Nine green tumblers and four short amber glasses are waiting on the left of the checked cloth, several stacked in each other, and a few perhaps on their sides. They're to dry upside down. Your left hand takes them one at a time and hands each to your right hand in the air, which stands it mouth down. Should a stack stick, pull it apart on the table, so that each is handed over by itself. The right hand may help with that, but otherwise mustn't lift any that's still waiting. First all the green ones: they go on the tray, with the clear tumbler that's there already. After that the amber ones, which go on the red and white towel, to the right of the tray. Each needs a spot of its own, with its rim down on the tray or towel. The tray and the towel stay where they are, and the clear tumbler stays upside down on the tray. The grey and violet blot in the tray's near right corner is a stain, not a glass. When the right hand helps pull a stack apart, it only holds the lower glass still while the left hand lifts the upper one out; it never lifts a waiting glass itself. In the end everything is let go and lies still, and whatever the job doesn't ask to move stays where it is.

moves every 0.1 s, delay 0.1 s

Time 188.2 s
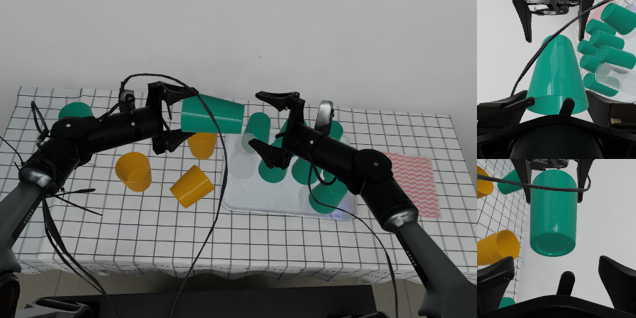C563 R518634340424527559503411545099 L489635344583526550497591458080

R499504500 L502503498
R499503500 L502503498
R499503500 L502503499
R499503500 L502503498
R499503500 L502502498
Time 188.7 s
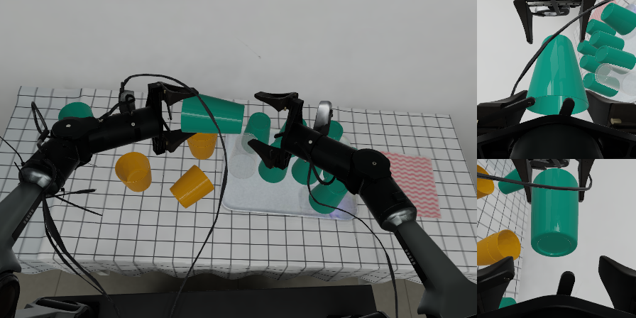C563 R518634340424528559503411545099 L489635344583526550497591458080

R499503500 L502502499
R500503500 L502502499
R500502500 L502502499
R500502500 L502502499
R500502500 L502502499
R500502500 L502502499
R500503500 L502502499
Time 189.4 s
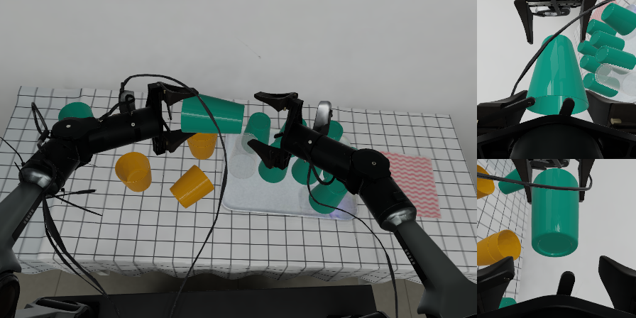C563 R517635340424528559503411545099 L489635344583525550498591458080

R500502500 L502502499
R500502500 L502502499
L501501499
hold
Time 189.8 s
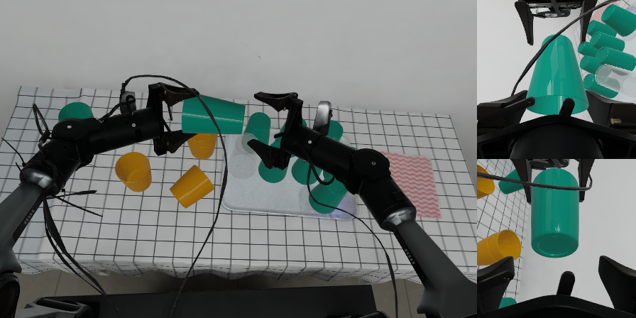C563 R517635340424528559503411546099 L489635344583525550498591458080

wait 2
R489502500
R479502500
R472501501500500501494
R472498503501500501494
R479496503502501501490
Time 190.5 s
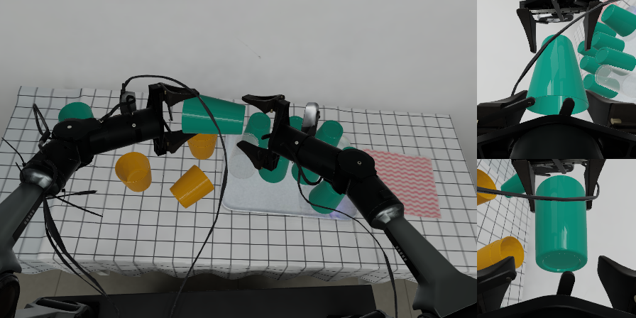C563 R509637340424529558503412547094 L489635344583525550498591458080

R485495503502501500493
R492495502502501500460
R496495502501500500460
R498496501501500501460
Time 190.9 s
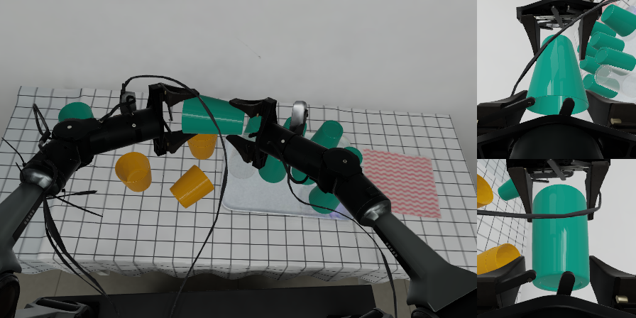C563 R506636341425528559503411546063 L489636344583525550498591458080

R498498500500500500460
R498498500501499500460
R499498500500500500460
R499498499
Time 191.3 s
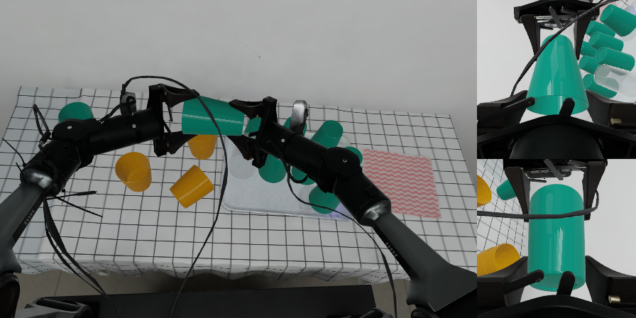C563 R506636341424528559503411546063 L489636344583525550498591458080

R499498500
R499498500 L500499500500500500521
R499498500 L500499501500500500521
R498498500 L500499500500500500517
R499496499
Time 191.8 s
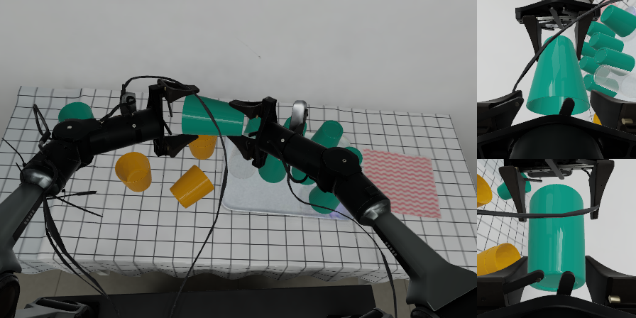C563 R506637341425529559503411546063 L489636344583525550498590457099

R499495499
R499495499
R499495499
R510494499502499500490 L490500501
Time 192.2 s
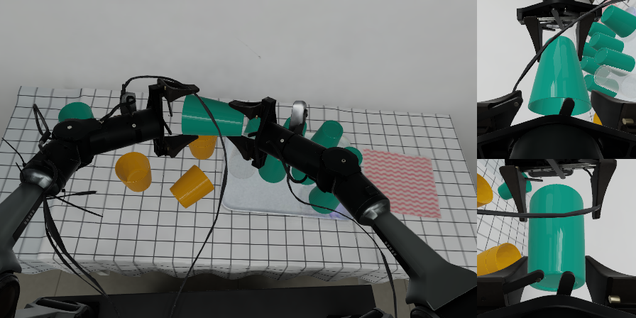C563 R506637341425529559503412547063 L489636344583525550498590457099

R521493498 L479501502
R526496496505497493490 L469503503502500506500
R526498492507495487490 L464506504503500513500
R524501489508493481490 L462510505504501519500
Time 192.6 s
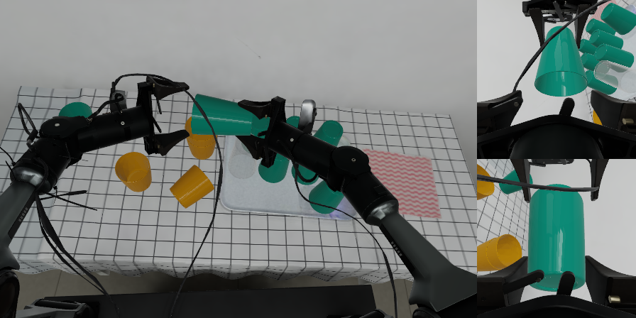C563 R513638341426532559496410544063 L481636345582528550495591458099

R524503488507493479490 L460512505504500522500
R524503488507493478490 L460515506503500523500
R524502488507494478490 L459518507502500524500
R524503488507494478490 L459519508501500524500
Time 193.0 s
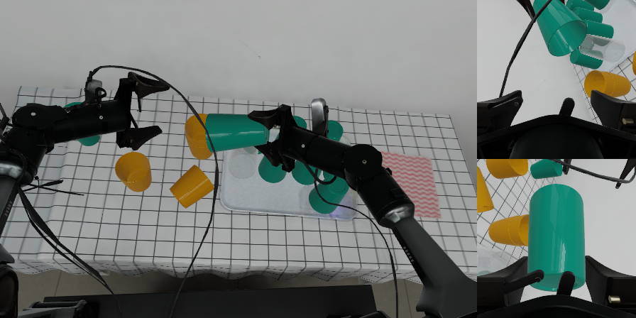C563 R520642338431547555470413538063 L469638347574543551473589464099

R525504488507495478490 L458522509500500524500
R526503489507495477490 L458523510500499524500
R526502490507496477490 L457523511500499524500
R526502490507496477490 L457522512500499523500
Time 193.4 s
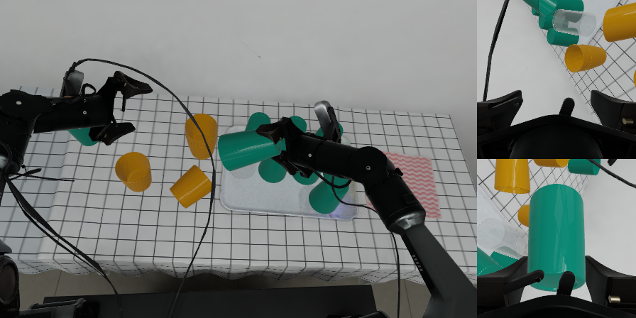C563 R527647333441562552445422531063 L457644350562559552451580466099

R526503490507496477490 L456522513501500524500
R525502490507495477490 L455521513501500524500
R523501490507495477490 L455521513501500525500
R523501491507495477490 L455520513501500525500
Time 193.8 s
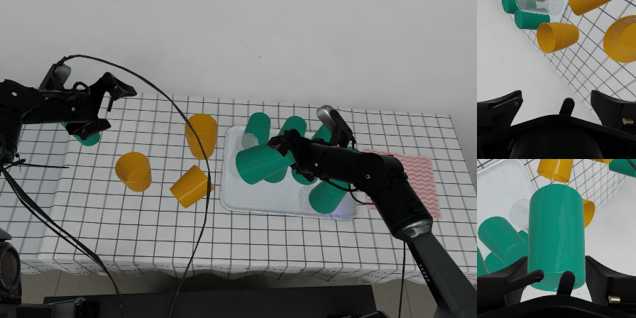C563 R535651330454573551427437525063 L446649353548571552435569467099

R523501492507495477490 L454519515502500525500
R523501493507495477490 L453518517503500525500
R523502494507495478490 L452517517503499525500
R522503495507496477490 L453516517503499525500
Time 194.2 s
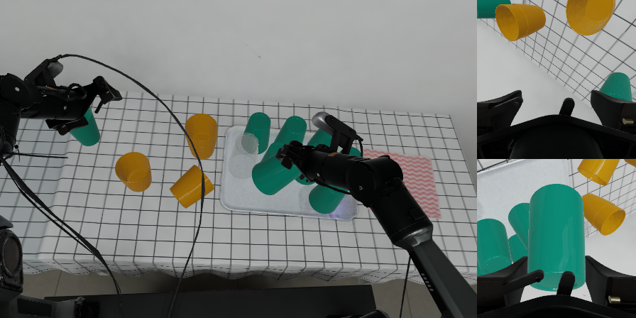C563 R542654327473581552410460515063 L432656357528581552418548469099

R522506495506496477490 L454516517503499525500
R520508496506496477490 L455516518503500525500
R519509498506495477490 L456515518503500525500
R515512500506495479490 L460516517503501525500
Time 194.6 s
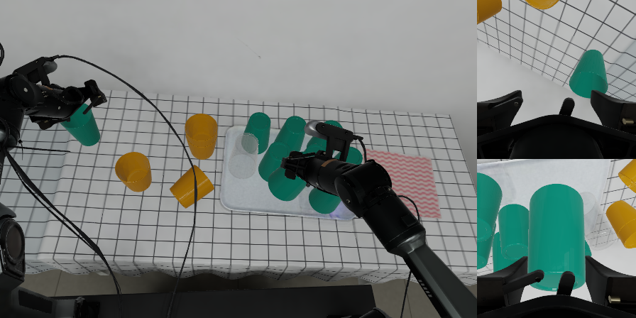C563 R548657326490584554401485506063 L419661362508585553409527470099

R512514502506496482490 L464515516503502525500
R508511502504498489490 L476511512502501518500
R504513504503499494490 L485514508501502513500
R501513505503499498490 L491516506501502509500
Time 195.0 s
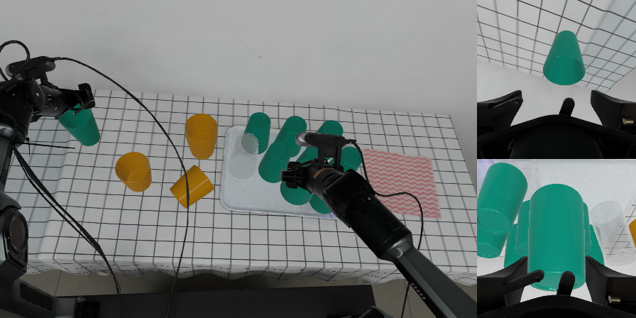C563 R551662325501583556400500502063 L410665365491583554404508472099

R500514505 L493516506501502508500
R500511504 L494513506501501507500
R500507504 L496512506501501505500
R500505504 L497512505502501503500
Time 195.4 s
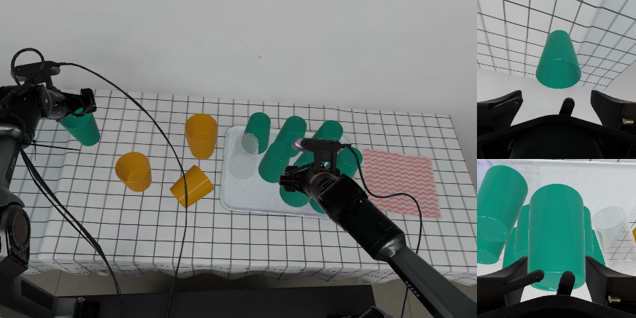C563 R551666325501583556400501501063 L409668366487583554404503473099

R500504504 L497513505
R501504504 L497513505
R501504504 L497512505
R501504504 L497511504
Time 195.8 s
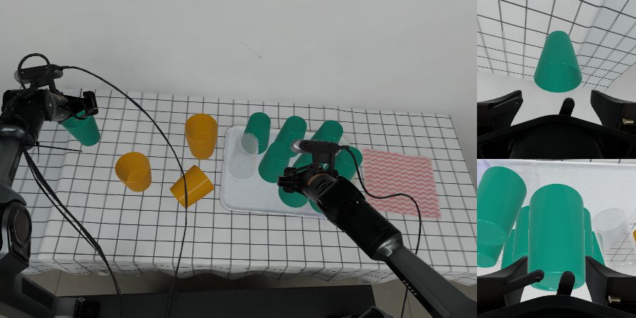C563 R551668326501583556400501501063 L409672367487582555404502474099

R501502503 L498508503
R502500503 L498506503
R502499503 L498504503
R501499503 L498504503
